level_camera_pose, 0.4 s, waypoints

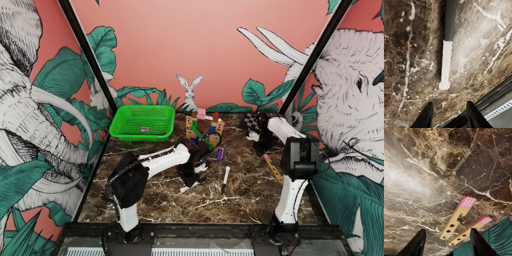R 392 798 499, 18 98 -8, 81 -11 57, 55. L -15 784 323, -3 99 -13, 57 -9 -81, 42. Camera 879, 1 77 64, 100 -1 0
R598700375518598492581489557055 L496696331497599487557491419042

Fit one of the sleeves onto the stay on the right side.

R606701379511597478595497532056 L496702331491599495549500413042
